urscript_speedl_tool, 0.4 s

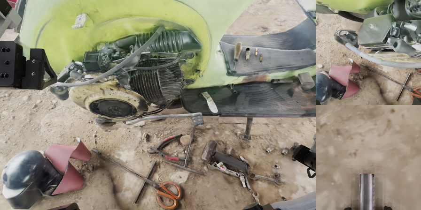R 625 737 203, 21 79 58, 85 14 -50, 33. L -257 249 213, 0 89 45, 100 0 1, 92. Camera 755, 0 86 52, 100 0 0

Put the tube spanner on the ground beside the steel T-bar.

speedl(in_tool([0.073, -0.044, -0.185, -0.01, 0.07, 0.13]), a=5) # right
rq_move(181) # right
speedl(in_tool([0.000, 0.000, 0.000, 0.00, 0.00, 0.00]), a=5) # left
rq_move(0) # left
